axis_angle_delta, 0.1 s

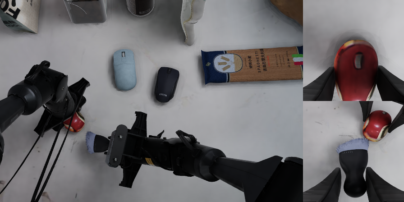R 204 84 68, 20 70 -69, 98 -18 11, 28. L 287 202 25, -1 1 -100, 79 -61 -1, 50. Camera 20 -10 987, 31 1 -95, 3 -100 0

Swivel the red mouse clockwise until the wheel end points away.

right position: 0.0 0.0 0.0; rotation: 0.52 0.84 0.16 0.1; gripper: 0.0
left position: -0.1 -0.4 0.2; rotation: 0.00 0.00 -1.00 34.8; gripper: 4.0
